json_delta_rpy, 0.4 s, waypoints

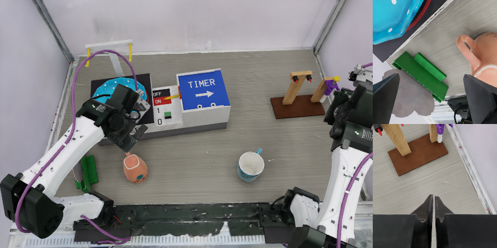R 242 -415 262, 79 -33 -52, -38 -93 1, 0. L 226 257 165, 41 12 -90, -55 -76 -35, 87. Camera -193 7 938, 51 2 -86, -1 -100 -3

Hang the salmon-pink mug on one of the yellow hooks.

{"right": {"position": {"x": 1.5, "y": 1.0, "z": -1.6}, "rotation": {"roll": 0.2, "pitch": 0.3, "yaw": 0.3}}, "left": {"position": {"x": -19.0, "y": -10.7, "z": -4.7}, "rotation": {"roll": -6.5, "pitch": 3.6, "yaw": 32.6}, "grip": 1.00}}
